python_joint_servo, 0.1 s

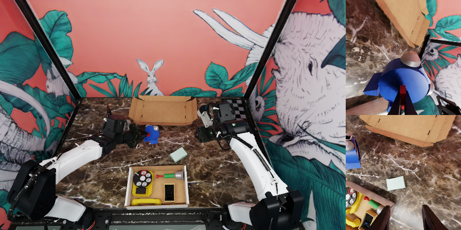R joints 13 74 71 -53 -15 -2, 307 -188 214, 46 36 -81, 38 -91 -19, 42. L joints -26 84 52 -4 22 -76, 348 66 154, 50 -66 -56, 37 -42 83, 7. Camera -126 -58 870, 64 -1 -77, -1 -100 0
right.servo_j([0.230, 1.288, 1.238, -0.932, -0.256, -0.028])
right.gripper.move(0.042)
left.servo_j([-0.446, 1.470, 0.905, -0.078, 0.386, -1.329])
left.gripper.move(0.007)

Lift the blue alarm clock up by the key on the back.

right.servo_j([0.245, 1.278, 1.265, -0.913, -0.296, -0.012])
left.servo_j([-0.525, 1.543, 0.911, 0.235, 0.461, -1.492])
left.gripper.move(0.000)
